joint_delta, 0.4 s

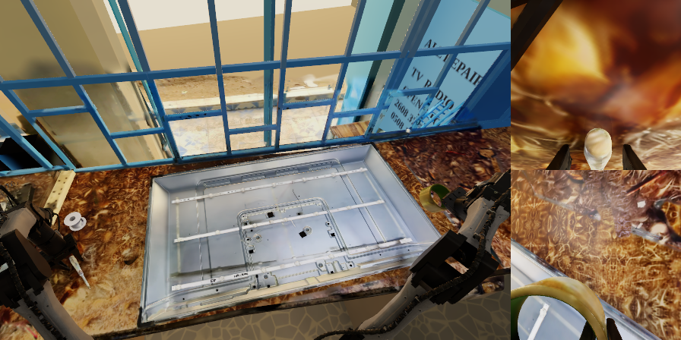R joints -53 130 120 -48 -16 11, 380 -731 147, 53 -24 -81, -76 -56 -33, 11. L joints 36 133 105 -77 2 -6, 312 525 13, -21 -18 -96, 66 -75 0, 42. Camera -43 -66 890, 64 -4 -77, -6 -100 0

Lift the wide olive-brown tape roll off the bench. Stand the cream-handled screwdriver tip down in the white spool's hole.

R500500500500500500489 L500497486511499505458
